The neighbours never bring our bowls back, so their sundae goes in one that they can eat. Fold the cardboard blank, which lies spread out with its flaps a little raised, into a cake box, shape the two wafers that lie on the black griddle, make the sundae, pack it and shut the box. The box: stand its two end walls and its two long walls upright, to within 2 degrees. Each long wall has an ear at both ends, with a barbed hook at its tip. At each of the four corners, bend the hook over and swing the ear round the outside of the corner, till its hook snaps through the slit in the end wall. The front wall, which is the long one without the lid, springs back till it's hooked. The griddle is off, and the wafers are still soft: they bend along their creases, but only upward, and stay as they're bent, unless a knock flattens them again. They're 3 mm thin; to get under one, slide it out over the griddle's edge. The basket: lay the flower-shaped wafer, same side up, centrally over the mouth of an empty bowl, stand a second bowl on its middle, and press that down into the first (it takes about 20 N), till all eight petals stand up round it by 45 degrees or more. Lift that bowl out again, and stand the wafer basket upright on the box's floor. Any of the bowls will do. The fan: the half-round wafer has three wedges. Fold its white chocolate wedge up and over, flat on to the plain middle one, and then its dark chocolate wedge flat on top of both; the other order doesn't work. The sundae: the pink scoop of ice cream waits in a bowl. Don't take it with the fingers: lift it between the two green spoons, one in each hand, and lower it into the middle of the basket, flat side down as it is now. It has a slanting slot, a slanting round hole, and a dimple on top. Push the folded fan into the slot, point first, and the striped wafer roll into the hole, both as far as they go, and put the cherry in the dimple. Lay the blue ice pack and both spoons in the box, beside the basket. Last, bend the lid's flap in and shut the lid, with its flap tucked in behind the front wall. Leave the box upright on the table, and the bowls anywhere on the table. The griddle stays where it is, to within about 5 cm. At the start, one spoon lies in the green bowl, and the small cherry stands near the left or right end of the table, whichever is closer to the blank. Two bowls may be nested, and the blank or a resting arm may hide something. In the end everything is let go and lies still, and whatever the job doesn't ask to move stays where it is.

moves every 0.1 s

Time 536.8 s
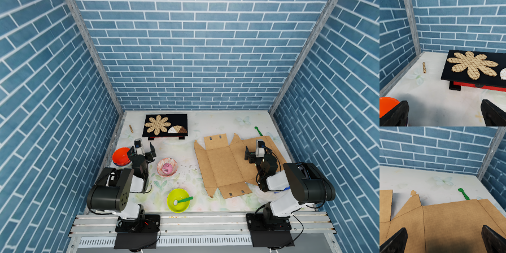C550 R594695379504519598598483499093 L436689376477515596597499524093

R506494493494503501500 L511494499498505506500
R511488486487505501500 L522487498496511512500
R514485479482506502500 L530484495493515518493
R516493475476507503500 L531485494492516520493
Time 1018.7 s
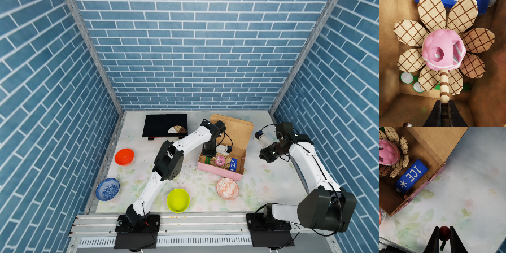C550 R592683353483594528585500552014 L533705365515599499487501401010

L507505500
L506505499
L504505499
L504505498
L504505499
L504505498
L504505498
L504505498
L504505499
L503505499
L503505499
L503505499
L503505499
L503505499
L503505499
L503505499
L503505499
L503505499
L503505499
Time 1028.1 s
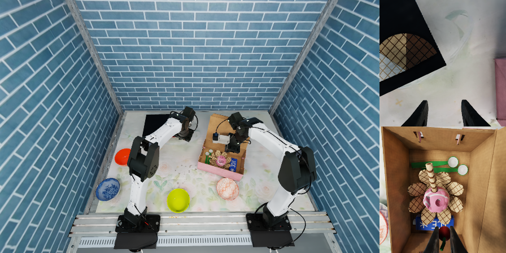C550 R551691365472596506521500598014 L496695393506594534592508463043

R483513504499490502500 L480477522513481495500
R489516499499493502500 L478477522513481495500
R495514497499496502500 L479477522513482495500
R498515495499498502500 L480477522513483495500
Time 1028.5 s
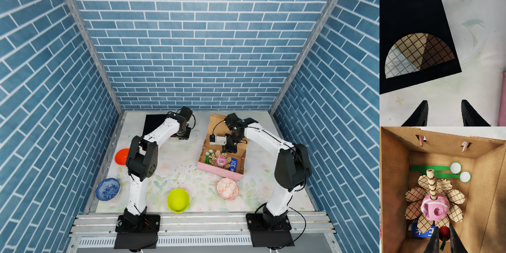C550 R548695366472596504514500599014 L491696397503592538598505480043

R500516492498498502500 L481476520512485496500
R500513493498499502500 L484477519512487496500
R499507494498499502500 L487478518511487496500
R498504496 L488480519511488496500
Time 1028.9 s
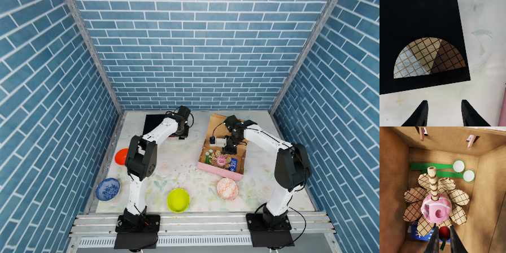C550 R548698365473596503513500599014 L489695400501591541600503491043

R498504495 L487481519511487497500
R498504495 L487482520511487497500
R499504495 L488483518510490498500
R499504495498499502500 L490484516509493499500
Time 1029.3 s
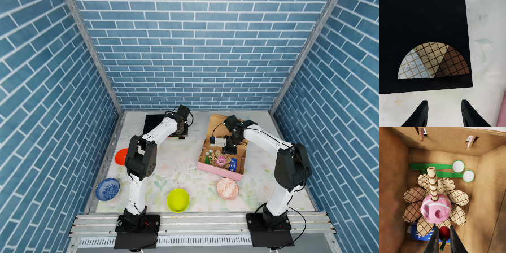C550 R548698365473596503513500599014 L488695402500590544600500499043

R499504495 L491484514508495500500
R499504495 L491485513508496500500
R499504495498499502500 L491485513508496500500
R499504494498499502500 L491485513508496500500
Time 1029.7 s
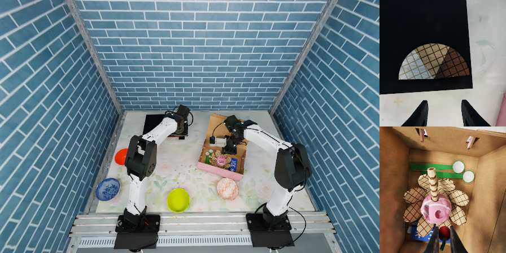C550 R548698365472596503513500599014 L488694402500590544600500500043

R499504495 L491485512507496500500
R500503496 L491486512507497500500
R500501497 L491486512507497501500
R500501497 L491486512507497501500
R501501497 L491485511507497501500
R501501497 L491486511507497501500
R501501497 L491486511507497501500
R501501497 L491486511507497500500
R501501497 L491485511507497500500
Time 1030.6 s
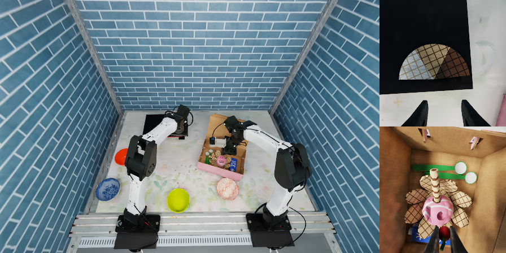C550 R548698365471596502512501599014 L488694403500590544600500500043

R501501498 L491486511507497500500
L491486511507497501500
L491486511507497500500
L491486511507497500500
L491486511507497500500
L492486511507497500500
L492486511507497500500
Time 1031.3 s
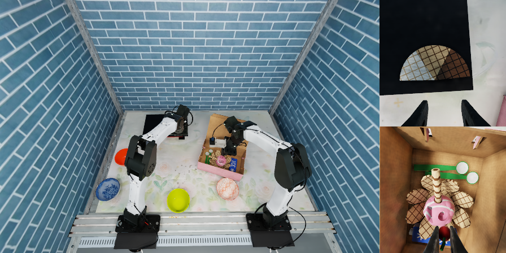C550 R548699364471596502512502599014 L487694403500589545600500500043

L492486510506497501500
L493487508506498501500
L494487507506498501500
L494487507505498500500
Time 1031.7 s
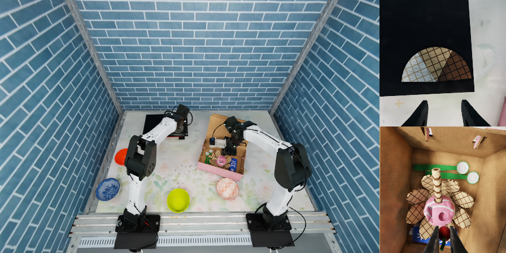C550 R548699364471596501512502599014 L487694404499589546600500501043

L495488507505498500500
L495488507505498500500
R500503500 L491485520506498501500
R500506500 L488482533506498501500
R501510500 L488484541505498500500
R501512501 L488494541501499501500
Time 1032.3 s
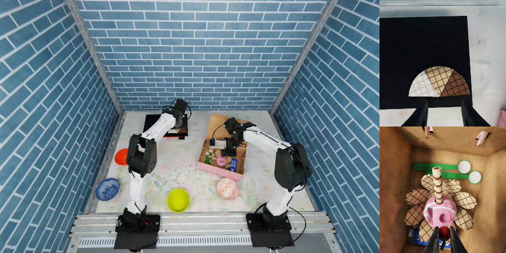C550 R548701364471596501512502599014 L485688413500586551600498504043

R501513502 L490506531497500502500
R501513503 L492511526495501502500
R500510504 L494511519495501502500
R500508504 L494508516496501502500
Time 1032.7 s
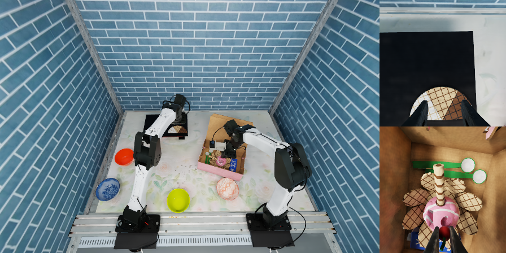C550 R548704363471596501512502599014 L484691422499587549600499505043

R500507504 L494508513497501501500
R501508502 L494509513497501501500
R501509501 L494510513497501501500
R501508501 L494510512497501502500
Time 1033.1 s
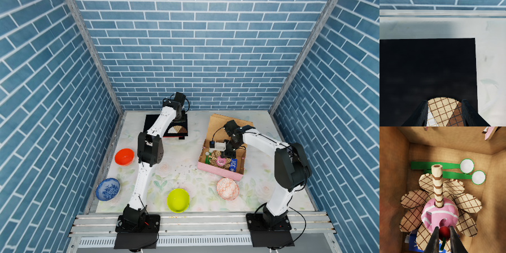C550 R548705363470595502512501599014 L483692427499588547600498505043

R501507502 L494510508497501502500
R501508501 L495507503498501502500
R502509501 L495505501
R502509500 L496505500498500501500
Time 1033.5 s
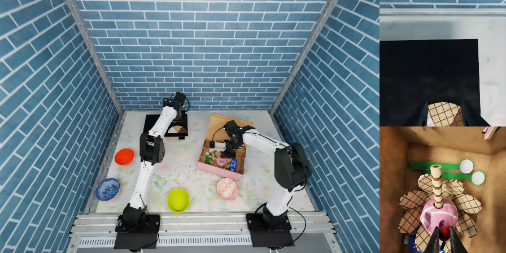C550 R548705364470595503512501599014 L483694428499589546600499505043

R502508501 L497508499
R502508501 L497509499
R501507501 L497508500
R500507500 L498502502
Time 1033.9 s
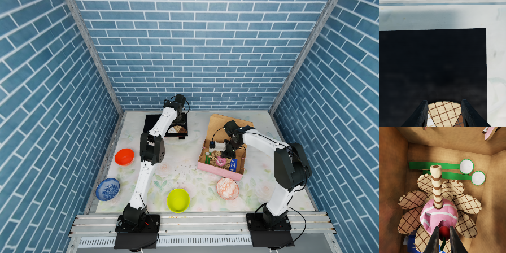C550 R548705364470595503511500599014 L483698426498591542600501505043

R501507500 L499493506
R501507500 L499492506
R501507500 L499492506
R501507500 L499493506
R501507500 L499493506
R501507500 L499493506
R501506500 L499493506
R500504500 L499492506
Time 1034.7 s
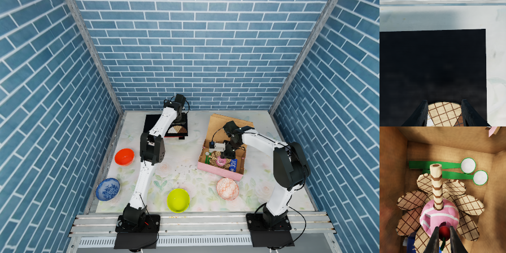C550 R548706364471596502511502599014 L483698426498591542600500505043

L499493505
L498494504
L498494503
L498494503
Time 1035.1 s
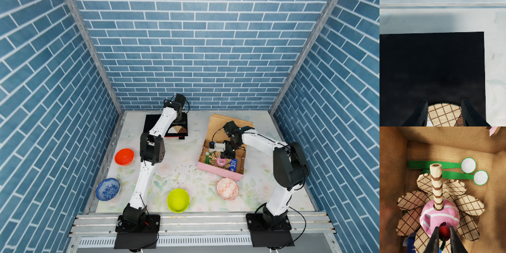C550 R548707364471596502511502599014 L483698427498590543600500505043

L498495502
L498494502
L498494502
L498495502
L498495502
L498495502
L498495502
L498495502
L498495502
L498495502
L498495501
L498495501
L499495501
L499495500
L499495500
R501500501501500500500 L499496501500500501500
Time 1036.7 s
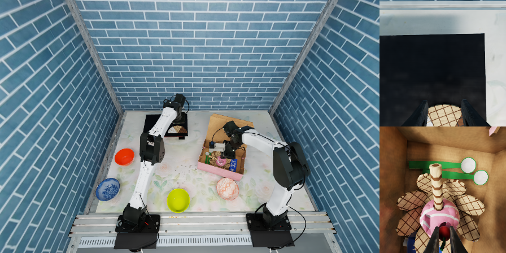C550 R548707364471596501512502599014 L483697428498590544600500505043

R501499503 L498496501
R501496504502500501500 L498497501
R501494506 L498507499498500502500
R501494505 L497511496496500502500
